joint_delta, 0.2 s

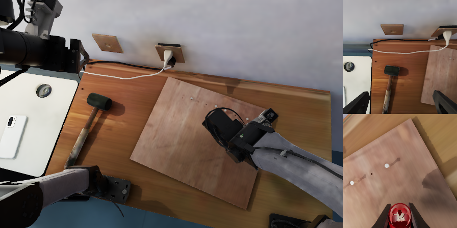R joints 54 97 58 -43 27 92, 238 -102 56, 42 -17 -89, -61 -78 -14, 26. L joints 12 77 100 -84 7 10, 279 354 324, 49 0 -87, 1 -100 0, 92. Camera 46 12 738, 31 16 -94, 21 -97 -10

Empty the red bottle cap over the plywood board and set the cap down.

R504543574452371479497
